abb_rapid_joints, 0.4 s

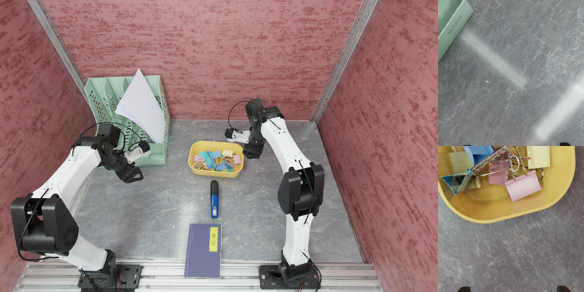R joints 14 115 113 -75 -2 -59, 418 -191 172, 21 8 -98, 94 -29 18, 60. L joints -1 91 76 -62 15 45, 328 253 146, 21 -26 -94, -75 -67 2, 60. Camera -117 -64 886, 61 0 -79, 0 -100 0
T_ROB_R: MoveAbsJ [13.8,115.0,113.2,-75.2,-2.1,-58.8], vmax, fine, tool0;
T_ROB_R: g_MoveTo 59.6;
T_ROB_L: MoveAbsJ [-0.9,90.7,75.6,-61.9,15.4,45.5], vmax, fine, tool0;
T_ROB_L: g_MoveTo 60.0;

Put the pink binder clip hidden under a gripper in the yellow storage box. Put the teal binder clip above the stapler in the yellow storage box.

Stop;
